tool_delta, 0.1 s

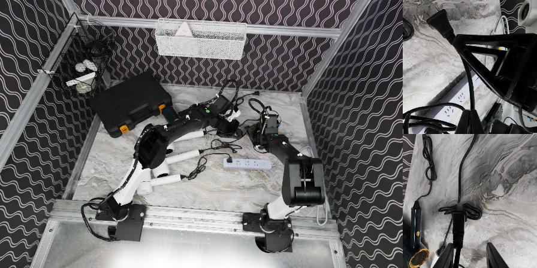R 244 895 540, -21 76 62, 47 63 -61, 36. L 180 853 496, 74 66 -12, 60 -73 -32, 4. Camera 988, 1 86 51, 100 -1 0

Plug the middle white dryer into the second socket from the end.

R504486511504501500498 L502501499499501501496
